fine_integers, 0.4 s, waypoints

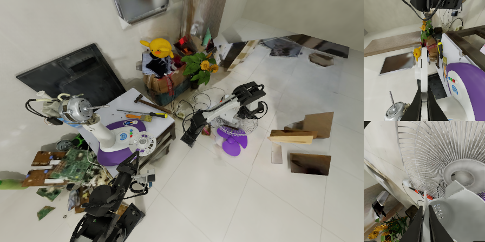R -204 -764 -152, 26 -52 -82, -11 82 -56, 12. L 112 16 189, 37 -92 -16, 11 21 -97, 9. Camera -120 0 700, 29 -40 -87, -81 -58 0
-20401,-76403,-15153,-2619,27911,-8302,1184,11161,1599,18864,-2184,21426,-17585,908

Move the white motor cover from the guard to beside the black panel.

-20260,-76559,-12738,-2700,27650,-8568,0,11160,1606,18839,-2186,21435,-17579,0
